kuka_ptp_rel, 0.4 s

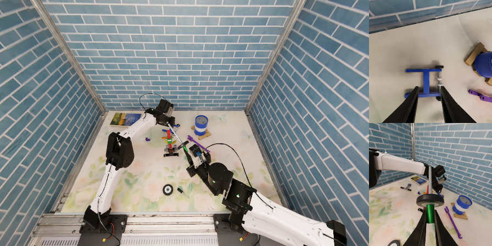R joints 58 46 35 1 24 -5, 225 -77 285, 82 55 -15, 57 -81 14, 15. L joints -26 145 133 -45 2 -9, 550 22 75, 47 -28 -84, -34 -93 12, 40. Camera -53 -58 801, 64 -1 -77, -1 -100 1

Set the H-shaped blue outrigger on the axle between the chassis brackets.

R: PTP_REL {A1 0.00, A2 0.00, A3 0.00, A4 0.06, A5 0.00, A6 0.00}
R: GRIP(11.4)
L: PTP_REL {A1 0.00, A2 0.43, A3 0.69, A4 -0.43, A5 -0.02, A6 0.03}
L: GRIP(39.6)
